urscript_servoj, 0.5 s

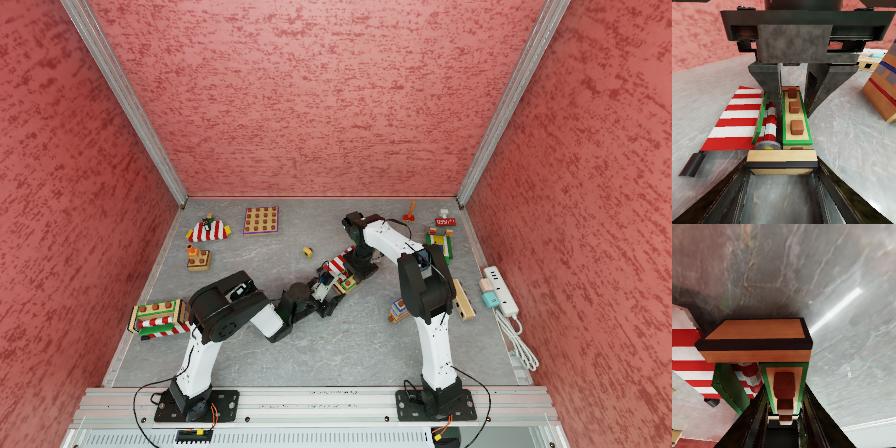R joints 24 124 96 -65 -9 74, 354 -113 31, -11 13 -99, -76 -64 0, 31. L joints -47 122 39 64 3 2, 321 -49 21, 61 -72 -33, -77 -64 -1, 63. Camera -122 -36 893, 63 -1 -77, -1 -100 1
servoj([0.4216, 2.1584, 1.6826, -1.1338, -0.1653, 1.2956]) # right
rq_move(169) # right
servoj([-0.8198, 2.1341, 0.6827, 1.1111, 0.0472, 0.0274]) # left
rq_move(82) # left

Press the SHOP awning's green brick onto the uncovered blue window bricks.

servoj([0.4215, 2.1763, 1.6781, -1.1367, -0.1586, 1.2959]) # right
rq_move(207) # right
servoj([-0.8203, 2.1472, 0.7262, 1.0723, 0.0449, 0.0266]) # left
rq_move(118) # left
